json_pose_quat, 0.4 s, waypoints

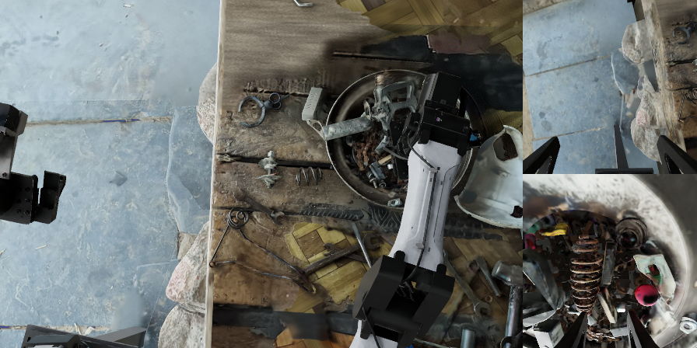R 478 -286 79, 11 -1 -99, -94 -33 -10, 38. L 279 277 307, 46 1 -89, -1 -100 -2, 94. Camera 186 -79 1068, 20 4 -98, 19 -98 0
{"right": {"position": [0.478, -0.286, 0.079], "rotation": [0.028, -0.814, 0.578, -0.050], "gripper": 0.038}, "left": {"position": [0.279, 0.277, 0.307], "rotation": [0.006, -0.972, 0.008, -0.236], "gripper": 0.094}}

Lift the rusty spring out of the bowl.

{"right": {"position": [0.501, -0.289, 0.074], "rotation": [0.026, -0.806, 0.589, -0.045]}, "left": {"position": [0.279, 0.277, 0.308], "gripper": 0.095}}
